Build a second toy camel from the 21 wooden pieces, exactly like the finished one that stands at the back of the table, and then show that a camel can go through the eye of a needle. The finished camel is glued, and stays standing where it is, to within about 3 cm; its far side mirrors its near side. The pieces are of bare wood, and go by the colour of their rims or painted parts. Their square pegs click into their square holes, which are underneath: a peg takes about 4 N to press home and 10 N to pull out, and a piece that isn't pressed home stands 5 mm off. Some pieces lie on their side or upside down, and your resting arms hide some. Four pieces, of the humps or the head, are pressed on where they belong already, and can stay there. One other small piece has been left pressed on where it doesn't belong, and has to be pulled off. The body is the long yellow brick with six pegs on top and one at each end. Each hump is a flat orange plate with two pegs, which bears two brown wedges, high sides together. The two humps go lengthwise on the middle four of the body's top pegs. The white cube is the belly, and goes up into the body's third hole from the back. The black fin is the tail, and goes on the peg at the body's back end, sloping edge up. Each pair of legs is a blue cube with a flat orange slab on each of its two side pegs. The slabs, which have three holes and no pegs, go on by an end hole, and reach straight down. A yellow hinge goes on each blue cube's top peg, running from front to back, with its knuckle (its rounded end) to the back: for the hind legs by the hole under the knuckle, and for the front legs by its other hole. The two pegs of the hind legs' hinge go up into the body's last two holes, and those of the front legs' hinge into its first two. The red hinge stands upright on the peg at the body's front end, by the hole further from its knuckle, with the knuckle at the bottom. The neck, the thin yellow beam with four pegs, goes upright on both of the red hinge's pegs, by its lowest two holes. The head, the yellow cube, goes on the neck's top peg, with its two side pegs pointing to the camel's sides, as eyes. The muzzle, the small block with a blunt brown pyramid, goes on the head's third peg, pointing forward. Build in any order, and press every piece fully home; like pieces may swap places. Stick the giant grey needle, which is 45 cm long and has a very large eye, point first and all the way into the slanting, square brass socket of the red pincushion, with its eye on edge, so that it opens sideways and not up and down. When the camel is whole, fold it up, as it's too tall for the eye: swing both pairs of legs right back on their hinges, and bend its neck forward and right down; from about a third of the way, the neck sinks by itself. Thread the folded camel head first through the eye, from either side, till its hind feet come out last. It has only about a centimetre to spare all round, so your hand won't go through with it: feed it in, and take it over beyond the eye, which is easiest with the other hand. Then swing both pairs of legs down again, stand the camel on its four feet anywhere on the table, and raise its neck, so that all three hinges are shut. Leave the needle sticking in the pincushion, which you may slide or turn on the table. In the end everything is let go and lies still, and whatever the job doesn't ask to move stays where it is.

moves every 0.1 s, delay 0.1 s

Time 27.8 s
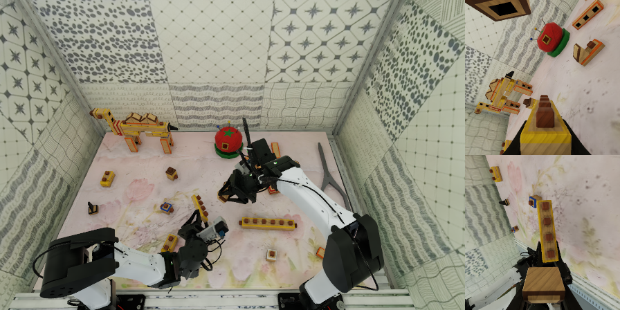C551 R491664348425566501565574484030 L471684343507515599552584483031

R508509511510490494490
R509514513512488493490
R509517515515486491490
R509518517517485490490
R509518517518483489490
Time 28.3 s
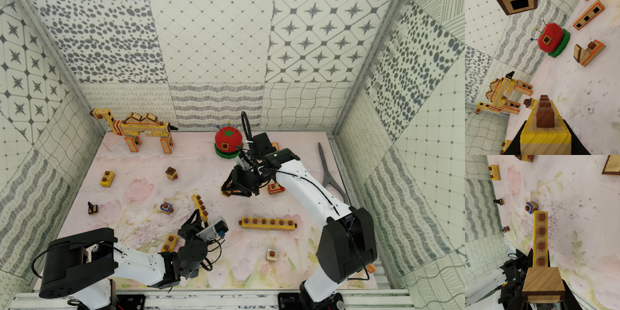C551 R493667353430571502571570505030 L471684343507515599553583484031

R510519518518482489490
R510520518518481488490
R510522517517481488490
R510522517516480488490
R510522517516480488490
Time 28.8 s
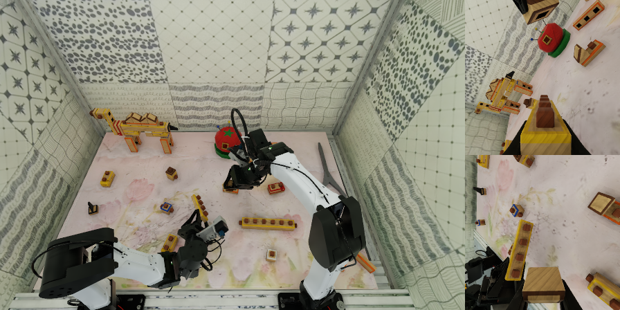C551 R495672360438579504574556536030 L471684343507515599553583484031

R510521517515480487490
R511522516514479487490
R511522516514479487490
R511523515513478487490
R511523514512478487490
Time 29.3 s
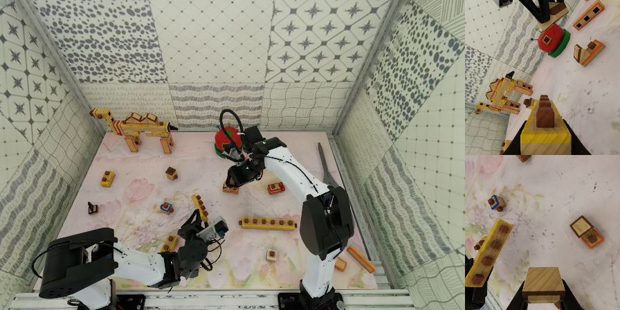C551 R497678367449585507569536563030 L471684343507515599553583484031

R510522515511477487490
R510523514510477487490
R511524514509477487490
R511525512508476487490
R511525512507476487490
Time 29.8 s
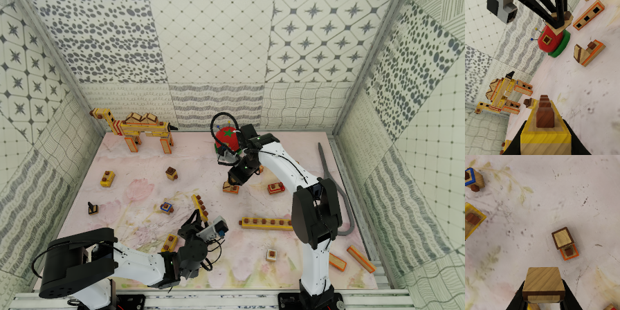C551 R499684374459591508552516584030 L471684343507515599553583484031

R511524511506477487490
R510524510505478488490
R510524507504481489490
R509524506503482490490
R508524503501486491490
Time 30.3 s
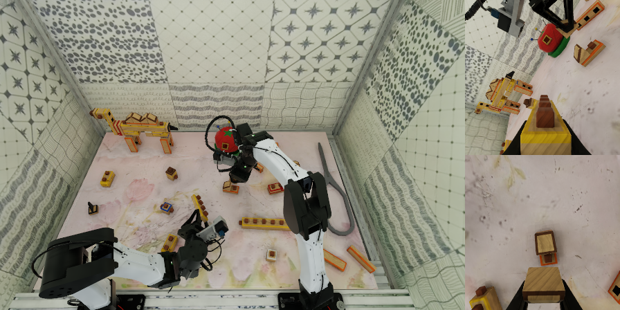C551 R501690379468595509530501595030 L471684343507515599553583484031

R506522502500490493490
R506521499499493495490
R504518498498495496490
R503520497497496497490
R503522496496498498490
